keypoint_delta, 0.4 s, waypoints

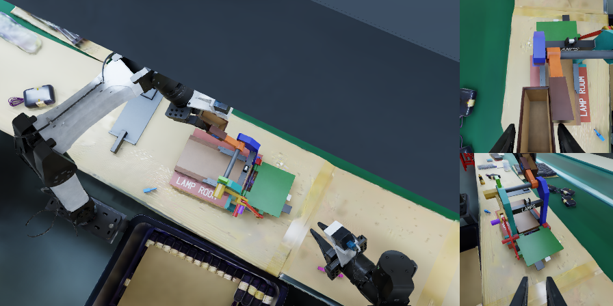R 194 849 65, -58 41 71, 77 0 63, 20. L -54 829 322, 48 86 -19, -40 1 -92, 47. Camera 1053, 0 96 27, 100 0 0

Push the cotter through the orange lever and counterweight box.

R500500500497501497503501503 L475455503499502499502500508
